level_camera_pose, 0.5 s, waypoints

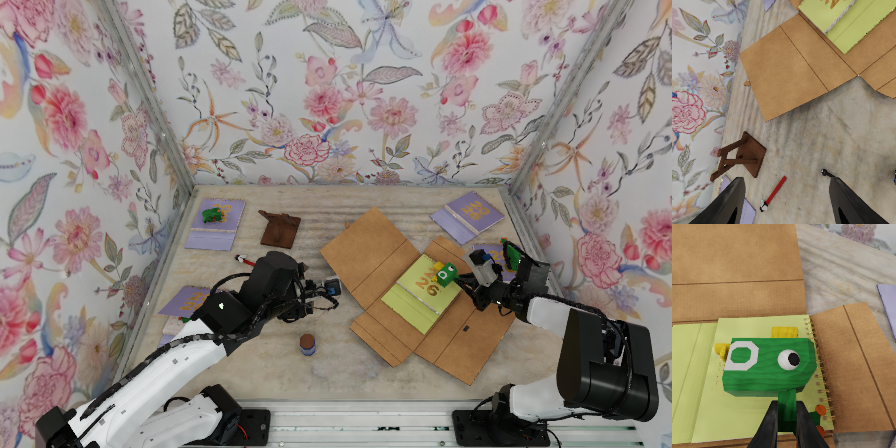R 342 801 470, -55 53 64, 75 -2 66, 11. L -59 662 382, 40 64 66, 20 64 -74, 59. Camera 878, 1 77 64, 100 -1 0
R585700368445553564575498566011 L485666345540564566520564426059

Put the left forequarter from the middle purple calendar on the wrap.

R581706363438553558569501573000 L468666340536563568546552428059
